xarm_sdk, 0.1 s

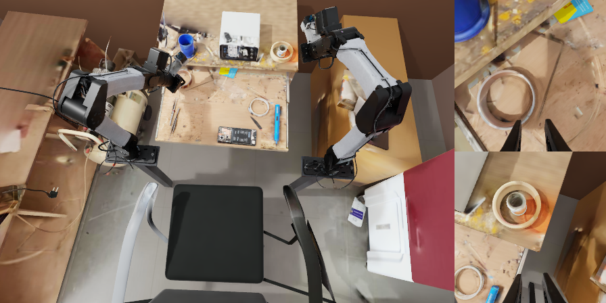R 392 -256 199, 47 17 -87, 34 -94 0, 23. L 324 232 73, 48 -38 -79, -63 -77 -1, 26. Camera -267 4 985, 30 1 -95, 7 -100 1
right.set_servo_cartesian([391.9, -256.3, 199.2, -179.7, -30.1, 19.9])
right.set_gripper_position(206)
left.set_servo_cartesian([323.7, 232.2, 72.7, -179.2, -37.7, -39.8])
left.set_gripper_position(230)

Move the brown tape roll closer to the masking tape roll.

right.set_servo_cartesian([391.9, -256.3, 199.3, -179.7, -30.1, 19.9])
right.set_gripper_position(207)
left.set_servo_cartesian([323.6, 232.1, 72.7, -179.2, -37.7, -39.9])
